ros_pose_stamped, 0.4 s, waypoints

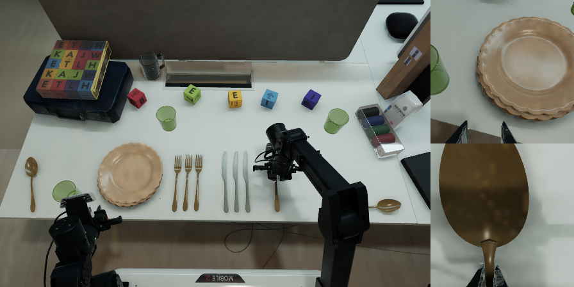R 363 -184 32, -7 0 -100, 0 -100 0, 6. L 206 357 154, 77 20 -61, 26 -97 1, 24. Camera -2 4 958, 47 2 -88, 3 -100 -1
right_pose: {position: {x: 0.3626, y: -0.1836, z: 0.0323}, orientation: {x: -0.999, y: -0.001, z: 0.037, w: 0.002}}
right_gripper: {position: 0.0061}
left_pose: {position: {x: 0.2062, y: 0.3568, z: 0.1536}, orientation: {x: -0.890, y: -0.117, z: -0.438, w: 0.054}}
left_gripper: {position: 0.0240}

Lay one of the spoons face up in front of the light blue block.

right_pose: {position: {x: 0.3653, y: -0.1861, z: 0.0202}, orientation: {x: -0.999, y: -0.004, z: 0.032, w: -0.002}}
right_gripper: {position: 0.0000}
left_pose: {position: {x: 0.2062, y: 0.3568, z: 0.1537}, orientation: {x: -0.890, y: -0.117, z: -0.438, w: 0.055}}
left_gripper: {position: 0.0244}
